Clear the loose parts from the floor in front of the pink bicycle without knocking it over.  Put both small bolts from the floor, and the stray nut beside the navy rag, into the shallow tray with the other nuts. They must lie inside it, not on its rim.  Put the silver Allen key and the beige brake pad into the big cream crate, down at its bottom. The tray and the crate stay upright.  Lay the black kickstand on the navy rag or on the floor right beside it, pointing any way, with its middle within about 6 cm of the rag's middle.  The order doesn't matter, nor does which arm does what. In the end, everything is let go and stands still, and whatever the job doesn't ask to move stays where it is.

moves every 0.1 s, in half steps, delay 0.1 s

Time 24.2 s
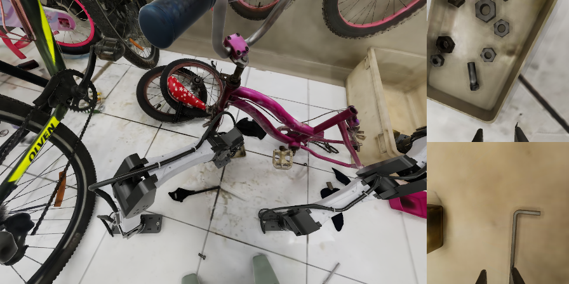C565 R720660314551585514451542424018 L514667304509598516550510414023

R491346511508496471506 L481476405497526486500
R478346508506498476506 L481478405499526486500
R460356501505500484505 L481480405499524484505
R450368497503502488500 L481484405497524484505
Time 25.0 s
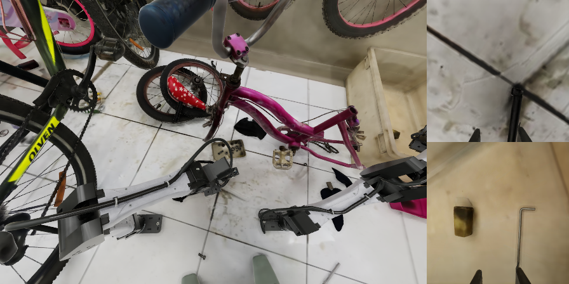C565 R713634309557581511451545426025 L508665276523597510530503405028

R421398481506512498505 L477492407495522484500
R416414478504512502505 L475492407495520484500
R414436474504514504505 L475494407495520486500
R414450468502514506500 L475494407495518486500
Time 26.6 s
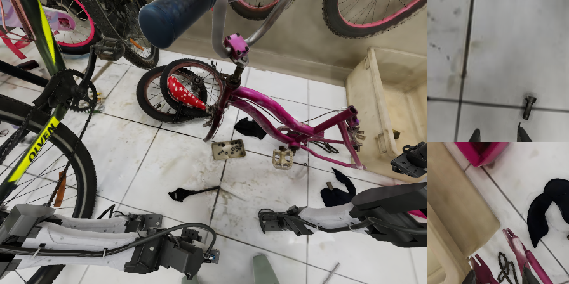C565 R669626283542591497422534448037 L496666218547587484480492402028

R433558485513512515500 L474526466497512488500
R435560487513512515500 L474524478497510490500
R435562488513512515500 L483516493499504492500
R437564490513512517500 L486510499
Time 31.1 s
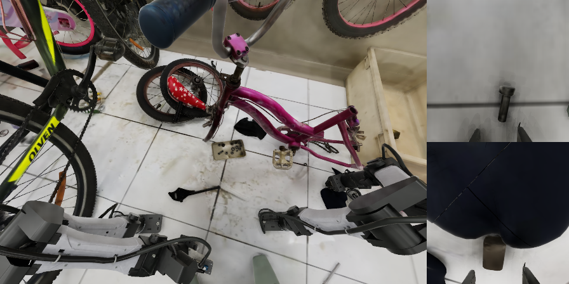C565 R643675278502600505402503482037 L491677211543588481472494404028

R517516509498508504500 L523502490504506502500
R519514511498508504500 L523504490504508504500
R517510511500506502500 L521498490502506502500
R517512511498506502500 L518504493504506504500
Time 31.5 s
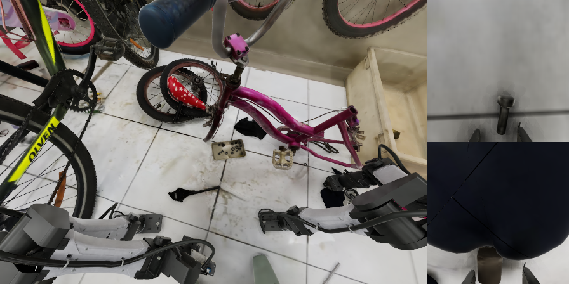C565 R642678277499600503401499485037 L493679210541589482470495405028

R517512511498506502500 L516510495504506504500
R517516511498506502500 L514514495506506506500
R517510511 L508514497504504506500
R517508509 L502514500504504506500
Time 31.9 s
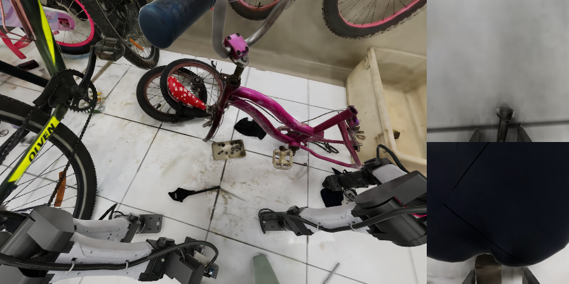C565 R642679277497600502401498488037 L495679209541590482468496405028

R517508509 L500514502504502506500
R517508509 L500514502504502506500
R515508509 L500514502505502508500
R515508509 L498514500503502508500
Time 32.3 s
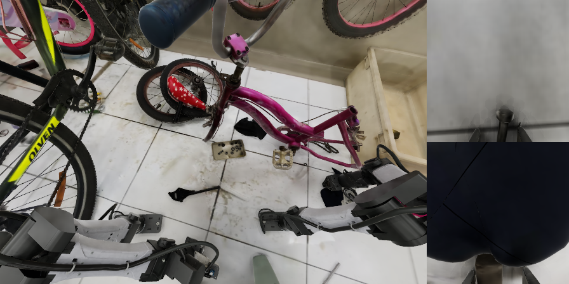C565 R643679278497600502401498489037 L496679209541590482468496405028

R511508507 L498514500502502506500
R510508505 L498514502502502506500
R508508505500500502463 L498514502504502506472
R506508504500500502463 L498514502504502506472
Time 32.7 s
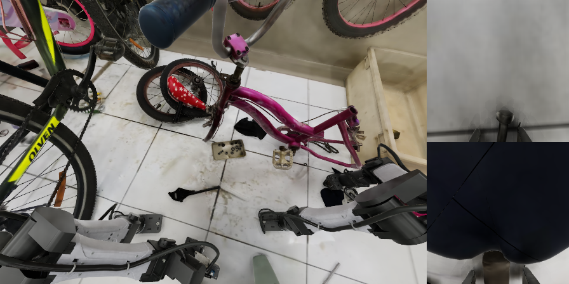C565 R644679278498600502401498489028 L496679209541590483468496405020

R500508500498500502481 L494512500503502508489
R500508500498500502481 L492512501503502508489
R500508500498500502481 L490512503500502506489
R500490500502500496490 L488492503498502498490
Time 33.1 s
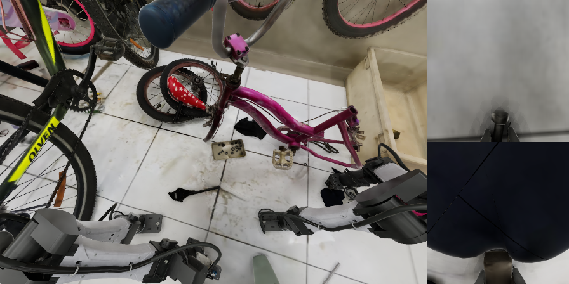C565 R644679279498600502401498489019 L497679209541590483468497405012

R502472500505500492490 L486476503495500492490
R502456500509500485490 L480456505493500482490
R502438500513500479490 L484438505488500475490
R498442498511500481490 L494436502488500473490
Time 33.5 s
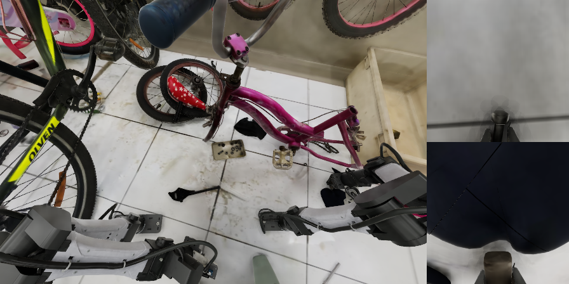C565 R645676279502600504401502489019 L494677210543589482467497406012

R496456496509500485490 L496446502490500477490
R491478493504500494490 L496468502495500486490
R489490493 L500478502495500490490
R489494493 L502484500498500494490
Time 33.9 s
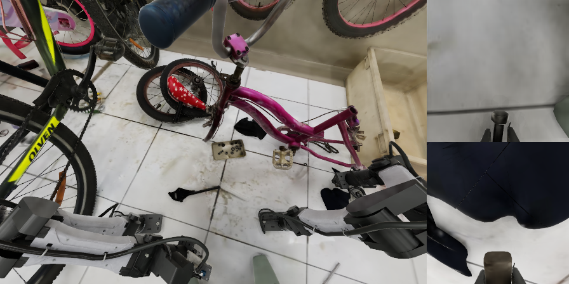C565 R646670280509599509401510490019 L493671210550584479467496406012

R489494493 L502484500498500494490
R489494493 L504482500497500492490
R489494493 L506482500497500492490
R494494494 L504486500498500494490
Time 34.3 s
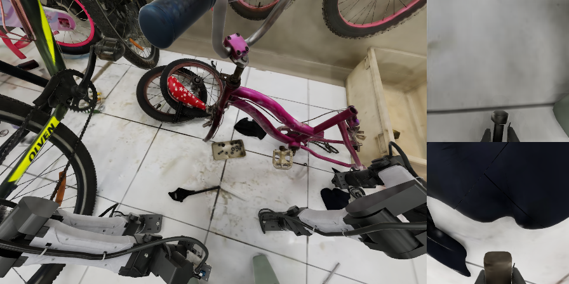C565 R646670279509599509401510490019 L493670210551583478466496406012

R496496496 L502492500
L502496500
hold
hold
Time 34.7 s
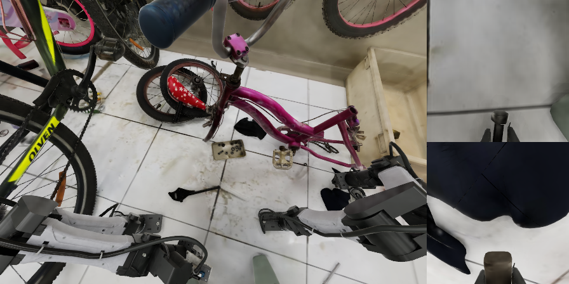C565 R645669279510599509401511490019 L493669210552582478466496406012

hold
R508482501500496496490 L511490515500492502490
R516464501499492492490 L520482531500484504490
R532438504501486486490 L534470552500474506490
R551416510503482480490 L550454561498468502490
R563404514504480476490 L553458568498466500490
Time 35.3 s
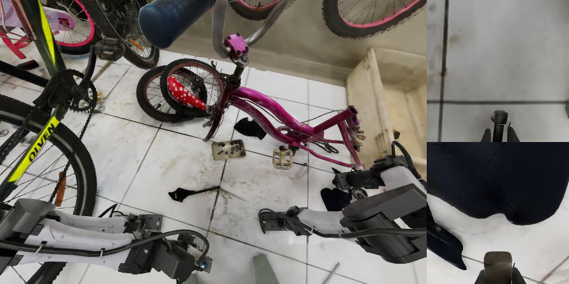C565 R644665278509599509402510486019 L494668217550585484475496403012

R563404510502480476490 L547470573496468502490
R561406510500478476490 L541480577496468504490
R561406510500478476490 L539482577496470504490
R561406510500478476490 L539482577498472502490
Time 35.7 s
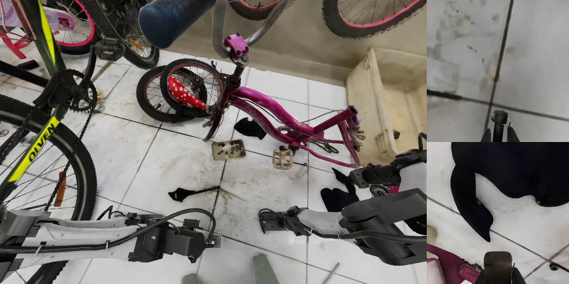C565 R651652280516598511404518477019 L499665230550586493494495400012

R561408510500478476490 L539484577498472502490
R561412510498478476490 L538484580498472502490
R563418512496478478490 L538486582498472504490
R565424513495478480490 L538486584500472502490
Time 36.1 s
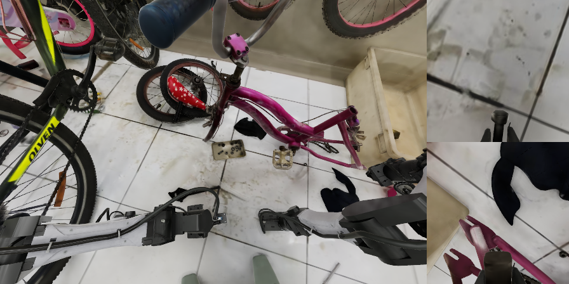C565 R658638282526596515410529468019 L503665243548588500512494401012

R567428515495478480490 L538488584500472502490
R570432519495478480490 L536490586500472502490
R572434523497476480490 L536490588500472504490
R574444531495476480490 L534490588498470504490
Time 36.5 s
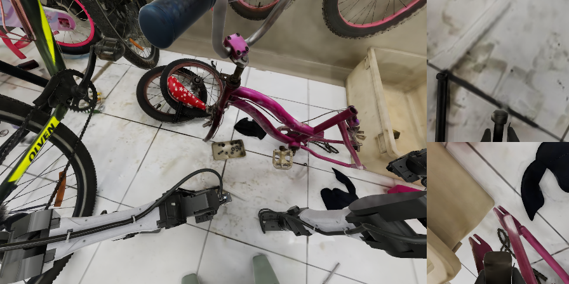C565 R666626285532593518417537458019 L508664257545589507527494404012

R577450537495476480490 L534490590500468502490
R579462545495476480490 L534490592500468502490
R580470549495474480490 L533492594500466504490
R578482553495474480490 L533494596500466504490
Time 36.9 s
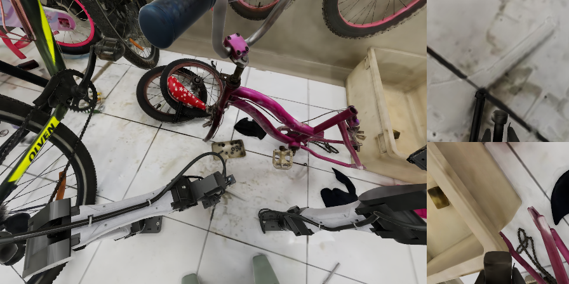C565 R677618290539590521426544450019 L512664270541590512540493409012

R576490557493474480490 L531494598502464504490
R574498561493474480490 L529494598502462504490
R575506565495472480490 L529494600502462504490
R575516565495472480490 L529496600502462506490
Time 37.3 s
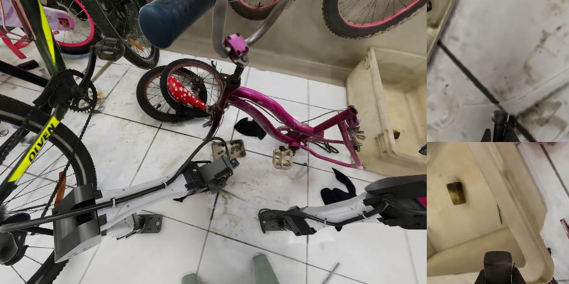C565 R688616297544587524436549441019 L516664283537591517554493416012

R573524565495474480490 L527498602502462506490
R569532565495474480490 L527500602502462506490
R565538566495474482490 L525500602504460506490
R562542562495474482490 L525504602504460506490
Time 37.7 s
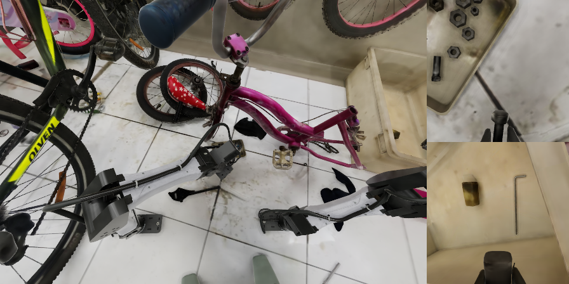C565 R700620305549583528447553434019 L520663297531593521567494426011

R560546562495472482490 L523506603504458506490
R556552560493472484490 L521514603502456506490
R554554560493472486490 L519518601502456506490
R546562561493474488490 L515528593502454506490
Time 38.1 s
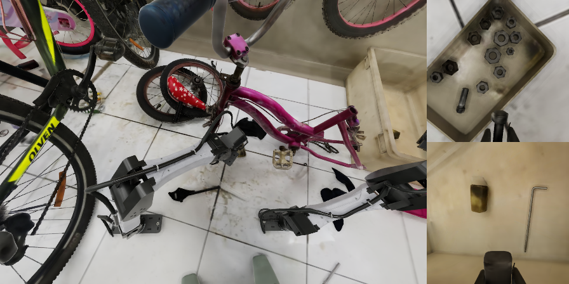C565 R709628312552580530458555428019 L525665311524594525580496439011

R542566559493474488490 L510536586502452506490
R528574552492476495490 L504546562501462508490
R517578547492476499490 L501556544501474508490
R505582536490478505490 L498552528501482508490
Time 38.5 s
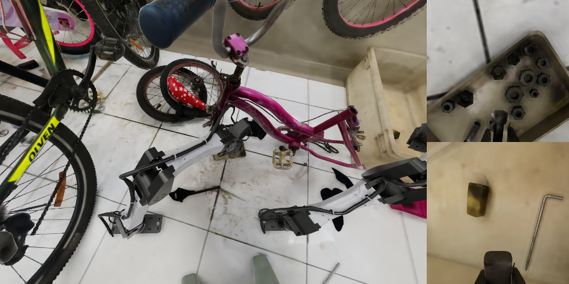C565 R715639317551580531466552422019 L527670321516595527589498454011

R494586526489480509490 L498544524501488508490
R483594517485484515490 L500524524504490504490
R475606510483484521490 L498512524504492504490
R468614504482486525490 L498508522506492504490
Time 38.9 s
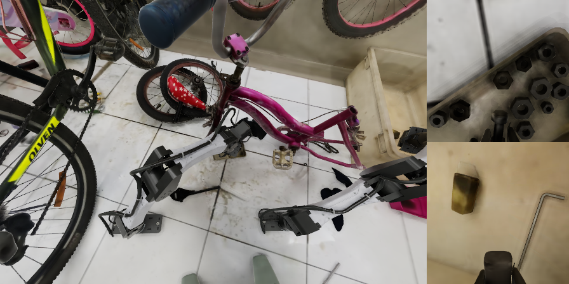C565 R715648318546584530469546417019 L527676321513596525590499457011

R468612502482488525490 L498508522506492504490
R476584506487490519490 L495510520504492504490
R481576509489492515490 L497510520504492504490
R483566511493492513490 L495508516504492502490
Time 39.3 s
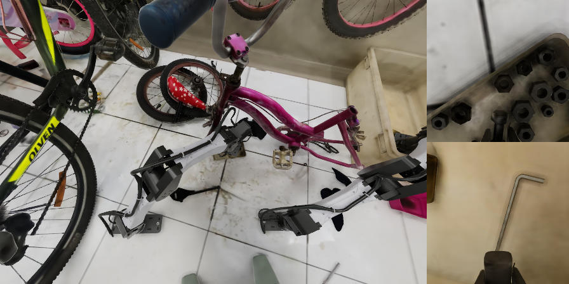C565 R710661316534591523467535412019 L527676322512596526591500458011

R485556511493494511490 L495506510502494502490
R489560513495494508490 L498502504502498502514
R495564516496494506490 L500502502500500500513
R497562518498494504490 L502502500500500500510
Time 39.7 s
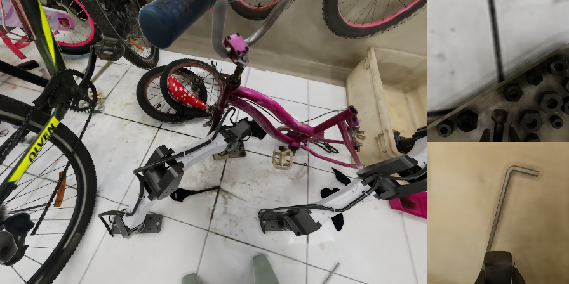C565 R709665315531592522466532412019 L526677324510595528592502460018

R495562518496494506490
R493558517496494506490
R497554516498494504490
R499546518498494504490
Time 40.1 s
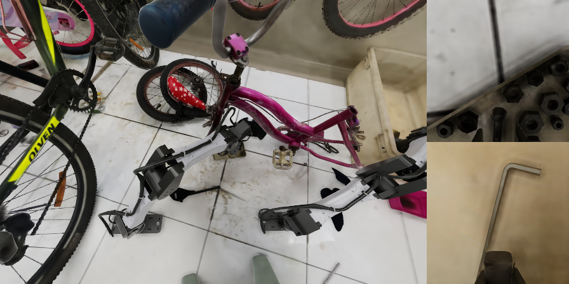C565 R709669316530593521466532411019 L526677324510595528592502460024

R497548516498494504490
R497546516498494504490
R499532518500494502514
R497530516500494502514
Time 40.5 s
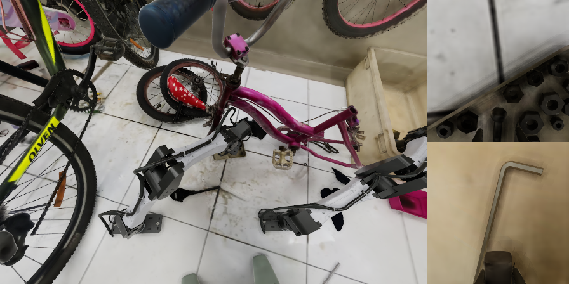C565 R709672316530593521466531411020 L526677324510595528592502460024

R497530516500494502512
R497530516
R497530516
R497526514
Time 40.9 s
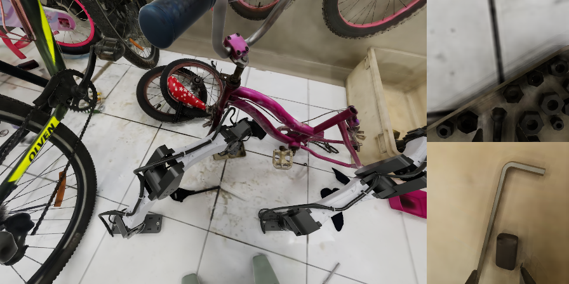C565 R709673316529593521466530411032 L526677324510595528592502460024

R499512512
R505492510
R504490506
R504492502
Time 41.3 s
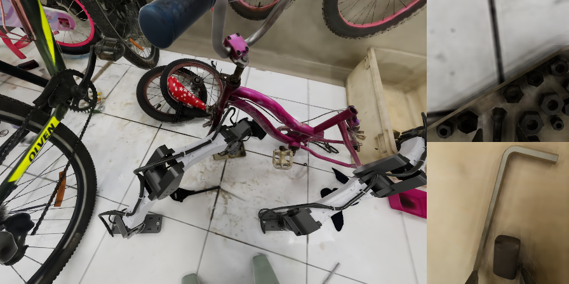C565 R709676318527594521468530410032 L526677324510595528592502460024

R502496500
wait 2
R498478496500502498500 L498480496502500498500
R494460494502502496500 L497462492504502496500
R493440492503500492500 L491442481508502495500
R493420490503498490500 L486420469514502497500
R502404494505494484500 L479410451520500499500
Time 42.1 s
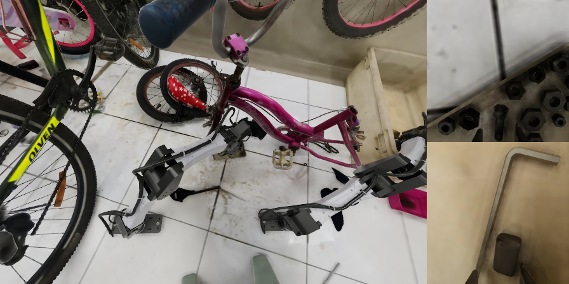C565 R709675318528593522468531410032 L525676323510596528592502460024

R510398497505492482500 L476412438524500500500
R516398501506490477500 L467428428522498502505
R524392504506488474500 L457442431520496505505
R528376506510486467500 L448446438518494503507
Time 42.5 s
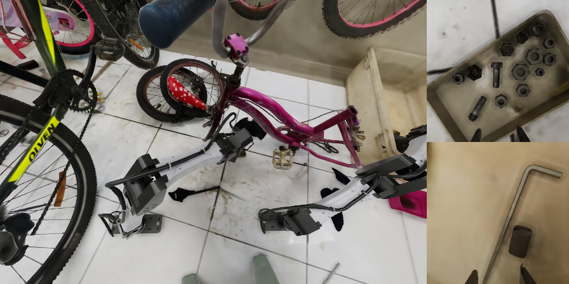C565 R710666319534591525474534410032 L522666313510593536591506459027

R533358508511484463500 L442446442518492501500
R522356504509482463500 L434442448518492499506
R514354503507482463500 L431440455518490499500
R500354498506478466500 L425442463516490497506
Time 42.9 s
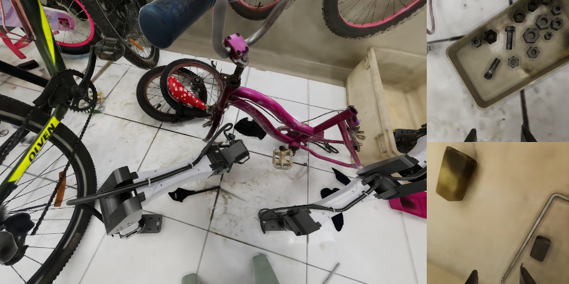C565 R715654322544584532488540409032 L514660303507591542592511461035

R487352493502476468500 L422444467514490497500
R469360486500472470500 L416448474512490497506
R456374477498470472500 L414450478510490499500
R441394466496468476500 L411452484508490499506
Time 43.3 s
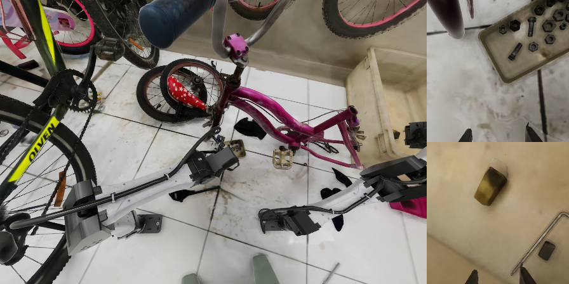C565 R714637322551577539505542409032 L504652299507588546593511466042

R435414456493468480500 L409454490506490498500
R430434449493468482500 L408456498504488498505
R430444443493468482500 L406458501504490500500
R429452435495468482505 L408460500502492500506
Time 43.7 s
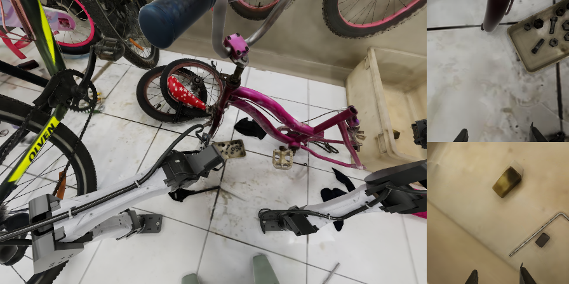C565 R704625319551572546525538411032 L492645298506587549595509471049

R429454431495468480505 L410464498500494500500
R425460431497468480500 L412464498500494498506
R421466433497468480500 L414468496498496498500
R419476433497466482500 L416468496498498498500
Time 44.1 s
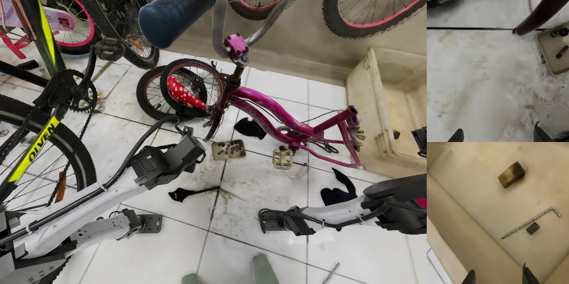C565 R694619310550569553543533416037 L479637300504586550597508479057

R419482433495466482500 L418470496496498498500
R419490435497466482500 L419470494496500498500
R420496439497464480500 L423468495498500498500
R418506442497464480500 L428460497500502496500
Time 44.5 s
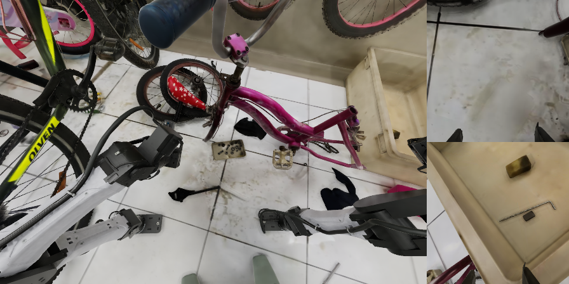C565 R682617301546566559558527424037 L465632301501587549599507485057

R418514446499464480500 L430454499500502496500
R418528452499464480500 L432448501502502494500
R419538456499462480500 L434448503504502494500
R419548464499462482500 L434450501504502494500
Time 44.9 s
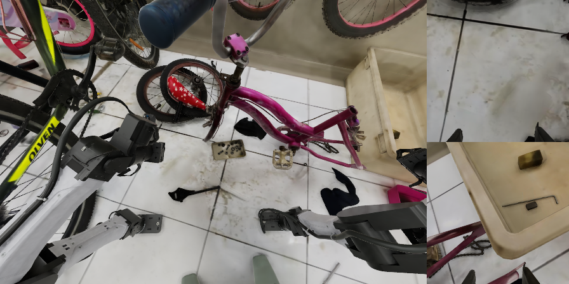C565 R671620293542563566573520434037 L452626303499588547599506491057

R422554467499464482500 L434450501502504494500
R422558473499464482500 L436450498502504494500
R422560475499466482500 L438450500504506494500
R425560481501466480500 L442452500504506494500
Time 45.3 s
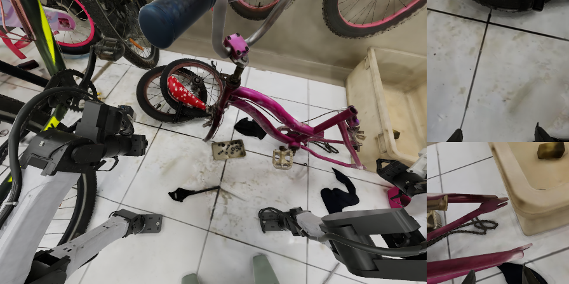C565 R661629288535561571585512448037 L438619305498589546600504497057

R425562483501468482500 L442454502502506494500
R425564487501468482500 L444458504500506494500
R425566491501468482500 L444460506500506494500
R425566495501468484500 L450462505502508496500
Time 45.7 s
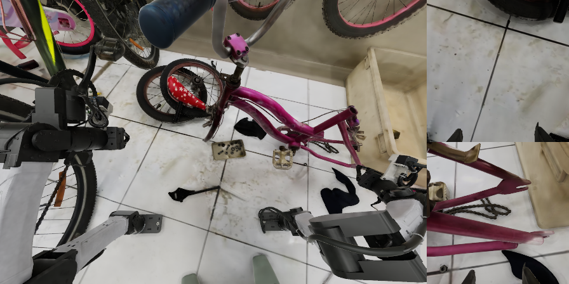C565 R651639287528559576593503463037 L425612306497589546600501503057

R423568495501470484500 L456464505504508496500
R426568499501470484500 L470472502504510496500
R424568503499470484500 L480478499502508496500
R426568509499468484500 L496486496502510498500
